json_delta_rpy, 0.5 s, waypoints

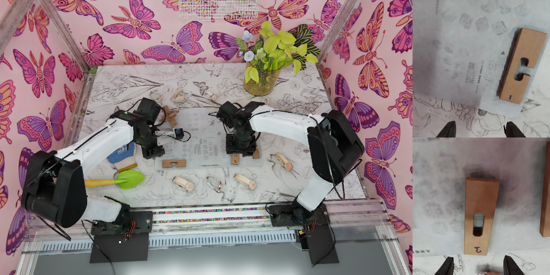R 223 -109 49, -3 1 -100, -10 -100 -1, 45. L 242 183 73, 14 -16 -98, -97 -23 -10, 45. Camera -130 30 825, 48 -3 -88, -4 -100 1

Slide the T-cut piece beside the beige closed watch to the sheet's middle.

{"right": {"position": {"x": -9.1, "y": 1.6, "z": 3.2}, "rotation": {"roll": -0.1, "pitch": 3.6, "yaw": -5.3}, "grip": 0.49}, "left": {"position": {"x": -31.5, "y": -15.2, "z": -18.2}, "rotation": {"roll": -14.2, "pitch": 3.2, "yaw": -14.3}, "grip": 0.49}}
